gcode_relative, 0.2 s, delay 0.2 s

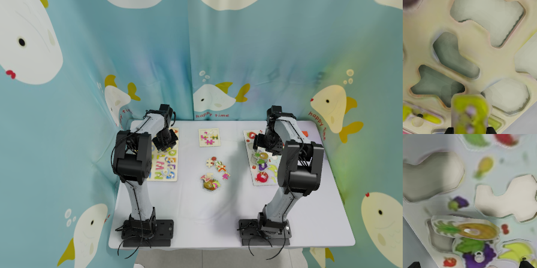R 316 -270 68, -2 0 -100, -28 -96 1, 76. L 353 176 37, -2 -3 -100, 52 -85 1, 27. Camera -115 18 930, 52 0 -85, -1 -100 0

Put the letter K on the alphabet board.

T1 G91 G1 X0.0 Y0.0 Z0.0 A0.0 B0.0 C0.0 S75.4
T2 G91 G1 X-0.7 Y-1.8 Z11.5 A0.0 B-0.2 C-0.1 S42.3
